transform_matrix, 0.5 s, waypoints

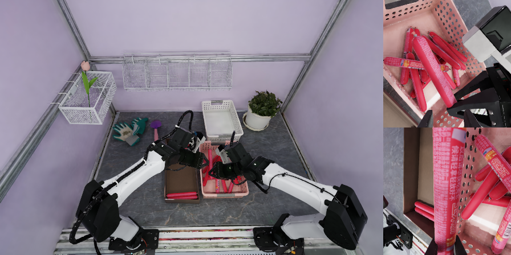R 230 -29 128, 21 63 -75, 14 -77 -62, 16. L 262 6 180, 17 -69 -70, -52 -67 54, 33. Camera -113 67 870, 64 -1 -77, -2 -100 0
right matrix: 0.969 0.137 0.208 0.230 -0.027 -0.774 0.633 -0.029 0.247 -0.618 -0.746 0.128; gripper: 0.016
left matrix: 0.838 -0.518 0.171 0.262 -0.271 -0.667 -0.694 0.006 0.473 0.536 -0.699 0.180; gripper: 0.033

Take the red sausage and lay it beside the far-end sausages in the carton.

right matrix: 0.943 -0.007 0.332 0.226 -0.265 -0.616 0.742 -0.016 0.199 -0.788 -0.582 0.141; gripper: 0.010
left matrix: 0.893 -0.316 0.321 0.270 0.019 -0.686 -0.727 -0.004 0.450 0.655 -0.606 0.177; gripper: 0.032
